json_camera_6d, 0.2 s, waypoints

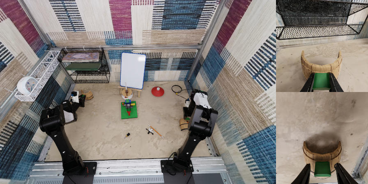R 375 197 913, 0 74 68, 100 5 -5, 42. L -469 37 1032, 22 -66 72, 98 17 -14, 26. Camera 902, -1 -62 -78
{"right": {"position": [0.375, 0.197, 0.913], "rotation": [0.072, -0.676, 0.733, 0.997, 0.049, -0.053], "gripper": 0.042}, "left": {"position": [-0.469, 0.037, 1.032], "rotation": [0.033, -0.735, -0.677, 0.976, 0.170, -0.137], "gripper": 0.026}}

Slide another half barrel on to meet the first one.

{"right": {"position": [0.374, 0.204, 0.916], "rotation": [0.072, -0.667, 0.742, 0.997, 0.052, -0.049], "gripper": 0.042}, "left": {"position": [-0.470, 0.039, 1.034], "rotation": [0.023, -0.747, -0.664, 0.978, 0.156, -0.141], "gripper": 0.000}}
